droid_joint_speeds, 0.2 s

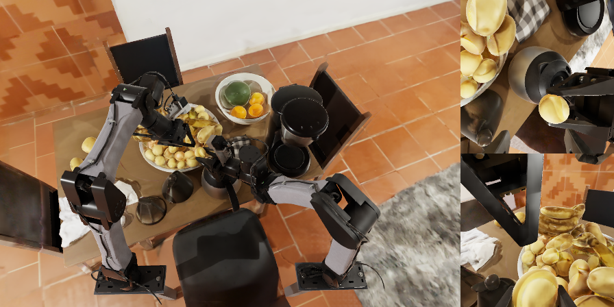R joints 43 103 53 42 -17 -1, 336 84 184, 48 87 -14, 87 -49 -5, 35. L joints -13 110 115 -85 33 5, 355 132 223, -1 -55 -84, -36 -78 52, 51. Camera -103 4 934, 51 -1 -86, -2 -100 0

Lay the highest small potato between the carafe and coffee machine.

[-0.06, -0.48, -0.23, -0.47, 0.20, 0.07, 1.00, -0.02, -0.13, -0.26, 0.29, -0.25, -0.18, 0.45]
